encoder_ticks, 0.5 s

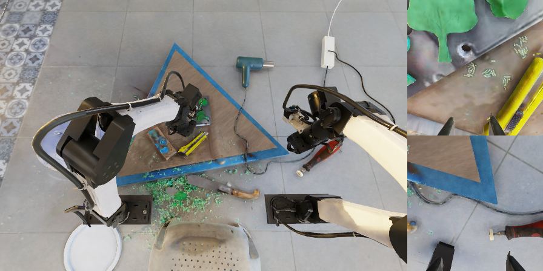R joints 2 82 50 -59 0 -24, 219 -302 144, -1 0 -100, 44 -90 -1, 51. L joints -34 119 72 -42 0 -6, 303 107 57, 3 -1 -100, -46 -89 0, 28. Camera 53 28 755, 31 -1 -95, -1 -100 0
2068,2982,2618,1377,2051,1780,51,1663,3399,2869,1568,2053,1976,28

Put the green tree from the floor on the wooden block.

2068,2982,2618,1377,2051,1780,52,1485,3229,2543,1684,2079,1634,28
